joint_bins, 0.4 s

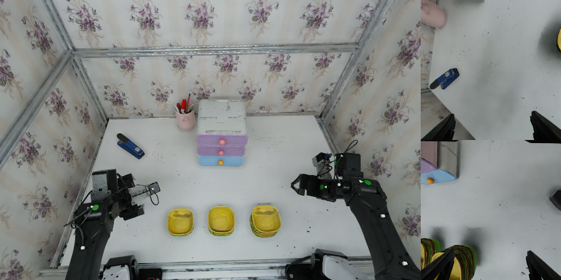R joints -11 59 49 -53 -21 3, 247 -290 153, 48 27 -83, -6 -94 -34, 90. L joints 6 47 42 -45 13 76, 242 293 151, 61 -16 -77, -77 -33 -54, 89. Camera -129 51 877, 64 -2 -77, -3 -100 0

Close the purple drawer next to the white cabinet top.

done
